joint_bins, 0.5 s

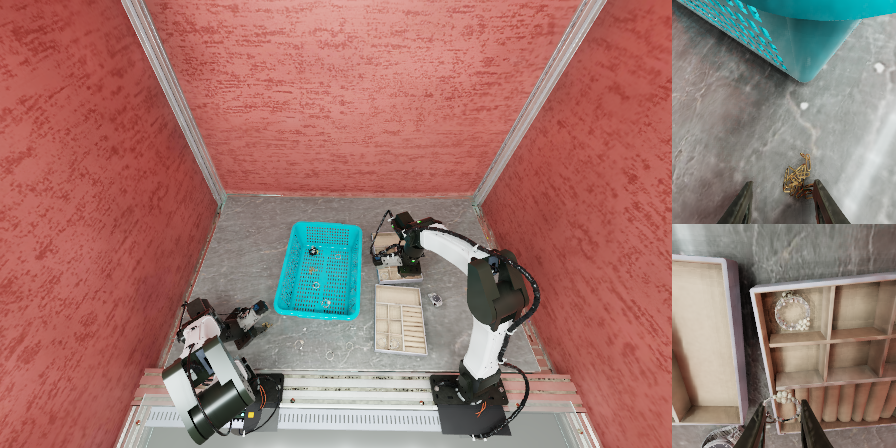R joints 22 110 82 -60 -1 -67, 339 -169 60, 3 1 -100, 100 -2 3, 26. L joints 37 65 19 -41 43 95, 174 299 24, 45 -51 -74, -82 -57 -10, 44. Camera -122 62 880, 63 0 -77, 1 -100 0

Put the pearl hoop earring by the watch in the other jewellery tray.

129 138 134 134 129 118 58 128 128 128 128 128 128 115
